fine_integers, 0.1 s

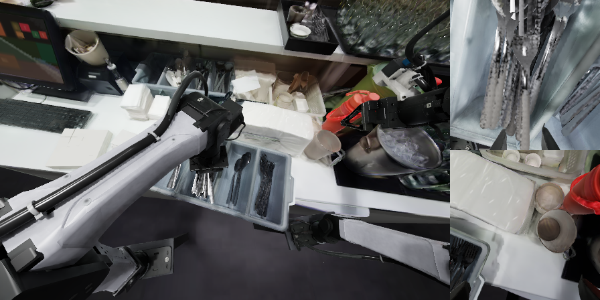R 270 -359 300, 46 -1 -89, -2 -100 1, 92. L 235 62 147, -2 1 -100, 1 -100 -1, 28. Camera 84 60 569, 45 -12 -88, -14 -99 7
26961,-35906,30041,30445,-234,7371,9180,23519,6172,14675,-31333,-149,267,2812

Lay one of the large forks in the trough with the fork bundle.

26963,-35906,30046,30444,-233,7375,9180,23934,6136,13675,-31371,-145,200,2726
